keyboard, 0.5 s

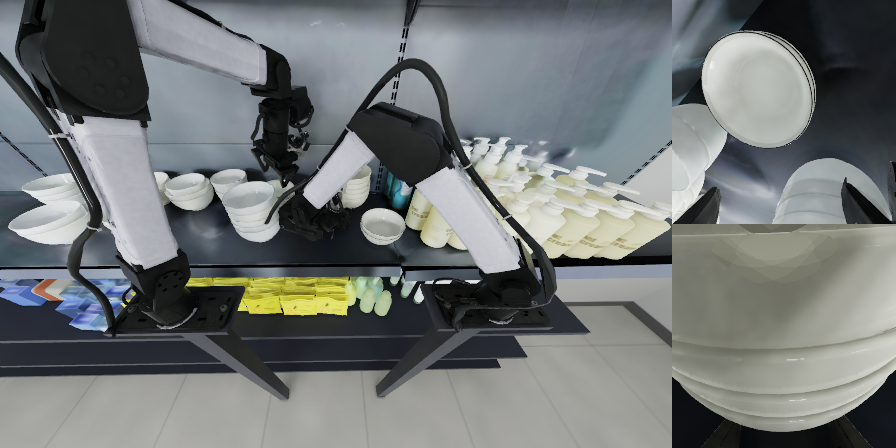R 27 376 500, 46 26 85, 88 1 -48, 53. L -174 260 497, -25 95 18, 75 30 -59, 74. Camera 394, 1 67 75, 100 -1 0

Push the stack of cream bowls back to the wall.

R> d6 w7 e1 x1
